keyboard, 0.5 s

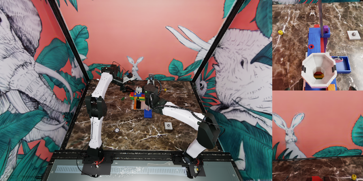R 102 552 543, 10 10 99, 99 -3 -10, 14. L -18 628 556, 87 49 -5, -6 0 -100, 67. Camera 874, 1 77 64, 100 -1 0

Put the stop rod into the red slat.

R> a4 f15 w6 i2 q1 l1 x14
